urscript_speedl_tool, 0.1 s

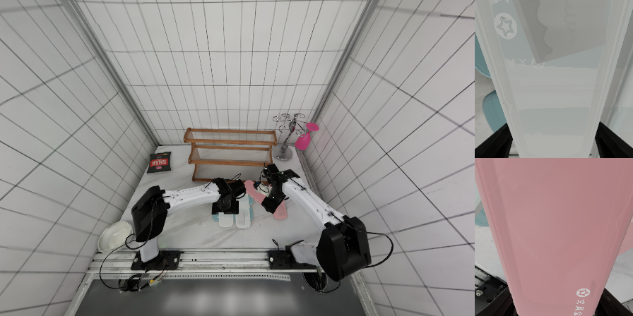R 173 678 273, 1 100 0, 66 -1 75, 72. L -58 730 254, 0 100 -1, 100 0 1, 82. Camera 791, 0 76 65, 100 0 0

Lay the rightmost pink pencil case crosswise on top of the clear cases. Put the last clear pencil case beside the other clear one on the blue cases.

speedl(in_tool([0.000, 0.000, 0.000, 0.00, 0.00, 0.00]), a=5) # right
rq_move(169) # right
speedl(in_tool([-0.005, -0.003, -0.086, 0.00, 0.00, 0.00]), a=5) # left
rq_move(14) # left
